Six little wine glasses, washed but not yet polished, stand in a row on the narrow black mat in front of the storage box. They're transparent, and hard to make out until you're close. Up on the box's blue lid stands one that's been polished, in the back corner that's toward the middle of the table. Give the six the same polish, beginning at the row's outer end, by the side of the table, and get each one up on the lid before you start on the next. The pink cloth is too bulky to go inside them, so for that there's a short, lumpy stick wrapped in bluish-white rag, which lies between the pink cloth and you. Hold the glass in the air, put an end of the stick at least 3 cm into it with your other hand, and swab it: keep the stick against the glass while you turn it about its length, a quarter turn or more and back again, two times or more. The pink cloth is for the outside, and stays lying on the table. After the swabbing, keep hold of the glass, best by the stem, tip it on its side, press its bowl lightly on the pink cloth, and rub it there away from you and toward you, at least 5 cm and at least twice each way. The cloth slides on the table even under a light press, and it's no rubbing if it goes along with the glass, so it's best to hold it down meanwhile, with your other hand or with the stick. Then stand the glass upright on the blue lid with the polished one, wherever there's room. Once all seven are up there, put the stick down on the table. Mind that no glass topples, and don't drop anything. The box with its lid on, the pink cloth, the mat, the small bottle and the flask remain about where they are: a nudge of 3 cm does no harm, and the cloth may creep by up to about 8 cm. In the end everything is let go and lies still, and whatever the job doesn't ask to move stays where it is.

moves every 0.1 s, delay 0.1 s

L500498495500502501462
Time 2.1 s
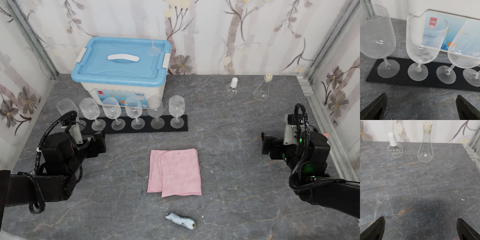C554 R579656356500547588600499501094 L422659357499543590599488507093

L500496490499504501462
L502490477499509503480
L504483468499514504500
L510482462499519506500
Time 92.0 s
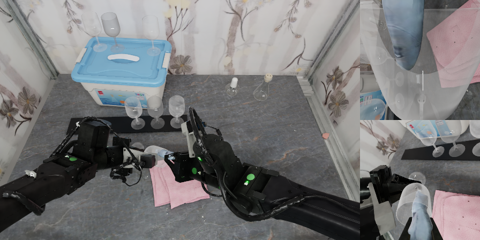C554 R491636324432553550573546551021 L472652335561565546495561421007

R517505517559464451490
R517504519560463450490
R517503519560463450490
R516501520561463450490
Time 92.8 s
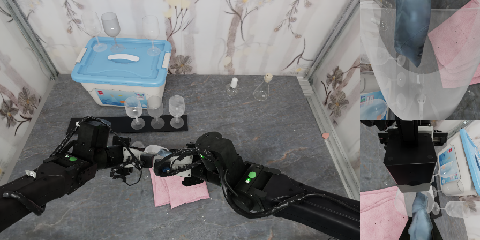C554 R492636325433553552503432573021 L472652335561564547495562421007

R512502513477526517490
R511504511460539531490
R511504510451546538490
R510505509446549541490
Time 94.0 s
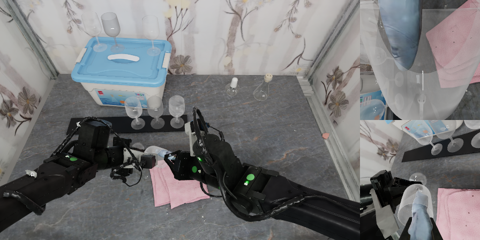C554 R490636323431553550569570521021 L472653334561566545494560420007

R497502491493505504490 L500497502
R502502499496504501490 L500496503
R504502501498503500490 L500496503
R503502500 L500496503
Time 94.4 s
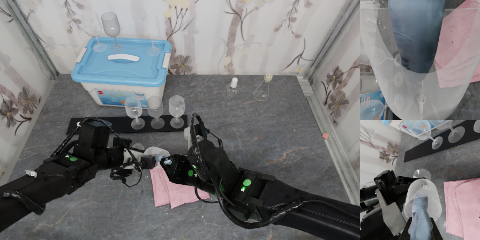C554 R488636321431553549567573515021 L472653334561566545494560420007

R503502500 L500496503
R503502500 L500497503
R503502499 L500497503
R502502499 L501497502
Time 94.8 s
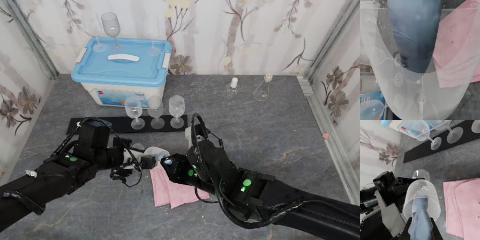C554 R488636321432553550567573514021 L472653334561565545494560420007

R502501499 L501497502
L500498501
hold
hold
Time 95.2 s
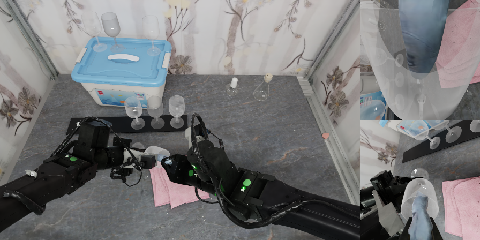C554 R489636321432554550567573514021 L472652335561565546495561421007

hold
R507496495501500502490
R512494491502500503490
R526484481505499508490
R534475474508499512490
R539474475505499510490 L501501497502498502494
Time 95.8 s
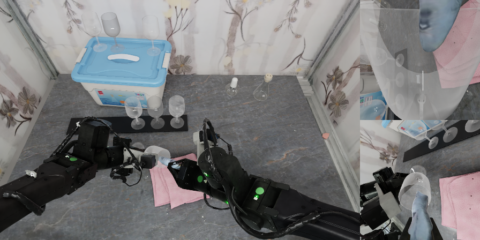C554 R497634315430549551564575516021 L472652335561565546495561421007

R536476481501499507490 L501503494504497504494
R525493498491498497490 L501506490507494507494
R519515508482498487490 L499510489509490510494
R511529516474496479490 L497511490510487512494
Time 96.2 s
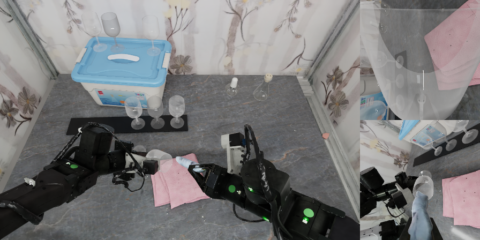C554 R508627314429546554561578513021 L475653330559564549493564424007

R506528516472494477490 L495511492512485513494
R506527515471493477490 L492509496513483513494
R507527513470492477490 L491509497513482513494
R509529512470493476490 L490508498514482513494
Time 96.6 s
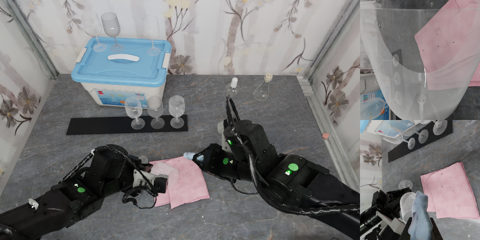C554 R510634323443574537577563493021 L477657323547566559490570430007

R511530511469493476490 L490508498514482513494
R513536509470494477490 L489508498515481512494
R514542508470494477490 L489509498515481512494
R513542499476495483490 L487511498514481512494
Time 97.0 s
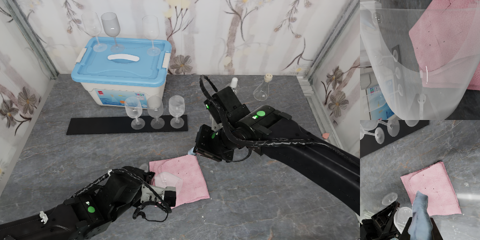C554 R512644332462591514589540480021 L478661318535563569487577437007

R510537493482495489490 L487510497514481512494
R507537490485496492490 L487507499514482510494
R502540495486497493490 L487505501513484509494
R499546499485498493490 L486510505509487510494
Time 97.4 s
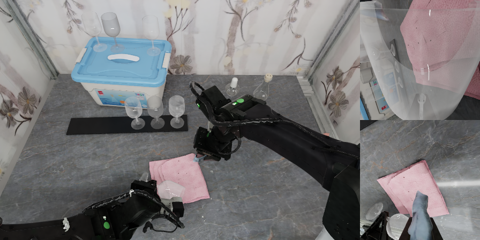C554 R514655331472596499594527478021 L479665315522559577484580443007

R498544502486499494490 L486517507505490511494
R498526502491499497490 L489521508502492513494
R499516500493499498490 L493521507501494513494
R502516496494498498490 L492515511501494511494
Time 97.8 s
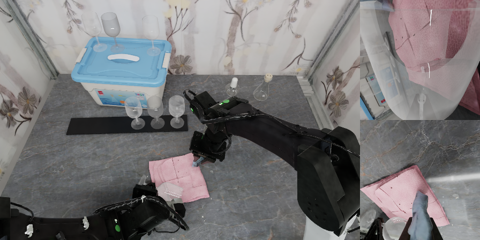C554 R513662333474596494594523476021 L478669316513558580483581444007

R503517494493498497490 L487516513500493511494
R503517492493498497490 L482516522498490512494
R504516491493498497490 L478517534498485512494
R504516491493499497490 L474518541497483512494
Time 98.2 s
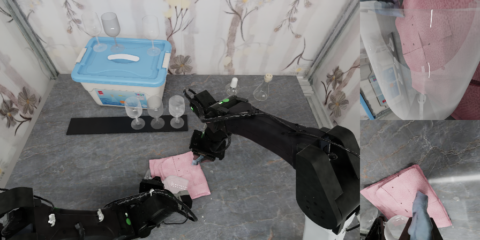C554 R513662334474596494594524476021 L481669324508557582490582444007

R504516491493499497490 L475518541497484512494
R504516491493499497490 L477517531497488512494
R504516491493499497490 L479518522496490512494
R504516491493499497490 L480518501495496513494
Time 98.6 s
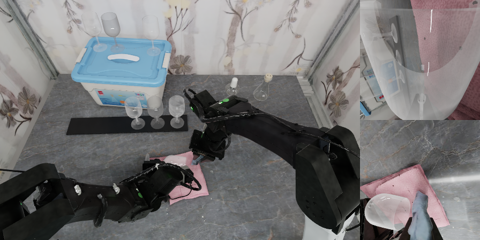C554 R513662335474596494594524476021 L479670337497556583499583444007

R504516491493499497490 L482517487495500513494
R504516491493499497490 L482517470495505514494
R504516491493499497490 L482516456495509514495
R505516491493499497490 L483517446494513515494
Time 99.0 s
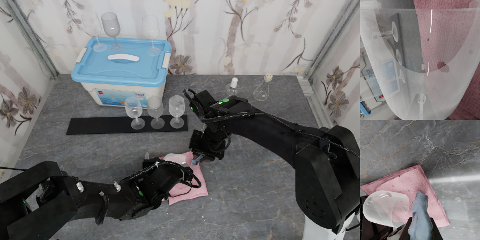C554 R512662334473596493594525476021 L479669334499555583497583445007

R506516492494499496490 L485517444494515516494
R506515493494499495490 L485518455495512515494
R507515493495499495490 L483517465496509515494
R507515493495499495490 L481517485496502514494
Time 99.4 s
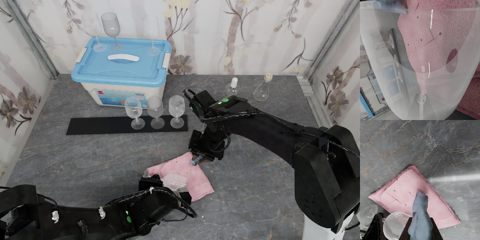C554 R512662334473596492594525477021 L480669320510555583488583446007

R507515493495499496490 L479517498496498514494
R507515493495500496490 L478518516496492513494
R507515492495500496490 L479518529496488513494
R507515492495500496490 L479518539496485512494
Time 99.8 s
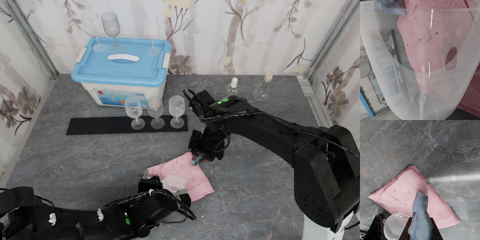C554 R512662334473596492594525477021 L479669324507556583490583445007

R507515492495500496490 L479517540496485512494
R507515492495500496490 L478518531496488512494
R507515492495500496490 L480518521495491512494
R507515492495500495490 L481518501495497512494
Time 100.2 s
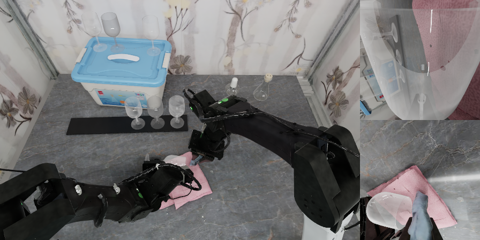C554 R511662334472596492594525477021 L479669337497555583499583444007

R507515492495500495490 L482518487494500513494
R507515492495500495490 L483518469494505514494
R508515492495500495490 L483517455494509514494
R508515492495500495490 L483517445494513515494
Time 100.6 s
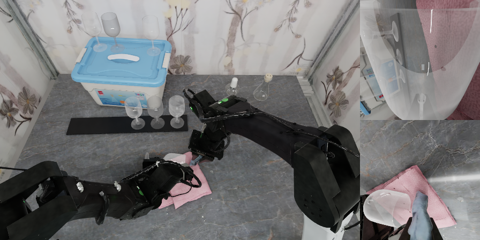C554 R511662334472596492594525477021 L479669333500556583497583444007

R508515493495500495490 L484517445495514515494
R508515493495500495490 L484517456495512515494
R508515492495500495490 L483517466496509515494
R508515492495500495490 L482507479498505510494
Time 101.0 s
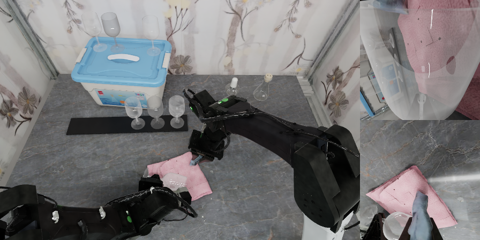C554 R511662334472596492594525477021 L480669320510556582488583445007

R508515492495500495490 L481497486500503507494
R508515492495500495490 L481485492502501501494
R508515492495500495490 L487473497506500496494
R508515492495500495490 L491478499505499497494
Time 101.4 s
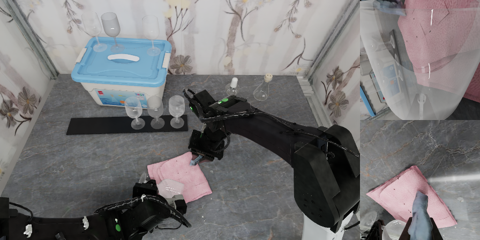C554 R511662334472596492594525477021 L478664317516554583490584447007

R508515493495500495490 L492490500503499502494
R508515493495500495490 L491503500501498506494
R508515492495500495490 L490507500501498508494
R508515492495500495490 L491506500501498507494
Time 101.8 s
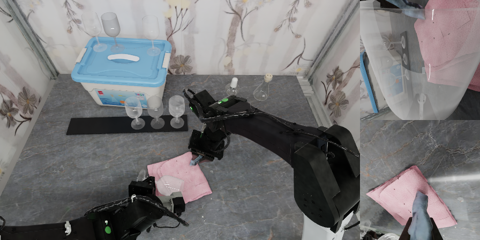C554 R511662334472596492594525477021 L478660317519552584494586449007

R508515492495500495490 L491506500501498507494
R508515492495500495490 L491505500501498507494
R508515492495500495490 L493503501501499505494
R508515492495500495490 L495501501501499503494
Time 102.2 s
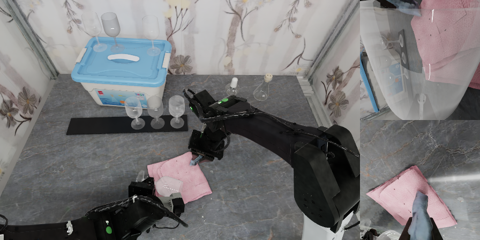C554 R511662334472596492594525477021 L476662316516552584491585448007

R508515492495500495490 L497500501
R508515492495500495490 L498500501
R508515493495500495490
R508515493495500495490
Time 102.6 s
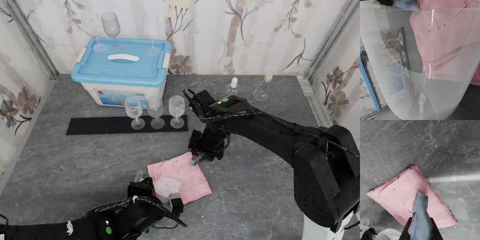C554 R511662334472596492594525477021 L476662317515552584489585449007

R508515492495500495490
R508515492495500495490
R508510492496500496490 L498495502500499498494
R509505491497500497490 L495491504501499496494
R510491490500500499490 L488479508501497491494
R510477488504500501490 L481468513502495485494
R511461486508500504490 L473456521502492476494
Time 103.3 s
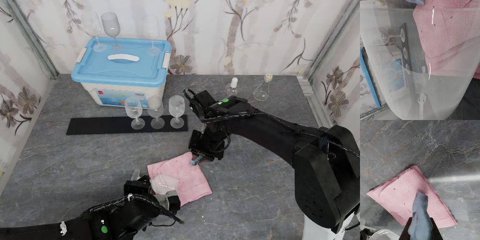C554 R512662333472596493594525477021 L471657319514549586497587451007

R509446488512500507490 L468451526502491471494
R506438487519500513490 L464450531502490465494
R503439484523500517490 L465450534503490460494
R503447477526500521490 L467446537504490454494
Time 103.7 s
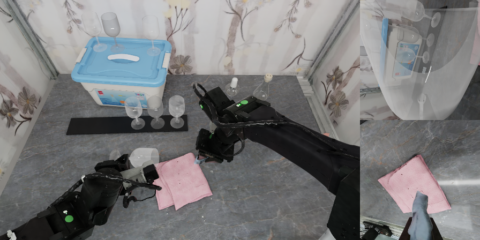C554 R517647327465593506591536481021 L455642330510540591534585459007

R497451478529500524490 L471438541506491449494
R493452479531500526490 L474428546510491446494
R490449481533500528490 L475424550512491444494
R490448485532500528490 L477431560513492447494
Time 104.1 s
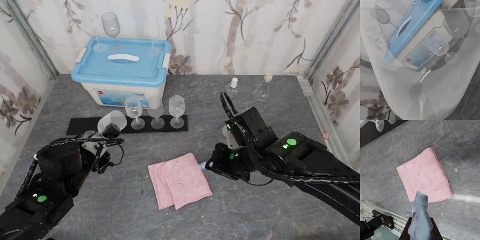C554 R519637316447580528583556495021 L439628345504533594575561475007

R490448488531501527490 L476435568514493450494
R491454495525501523490 L479446578514495457494
R491461498520502518490 L481451583515496463494
R492470504513502513490 L485459588515498471494
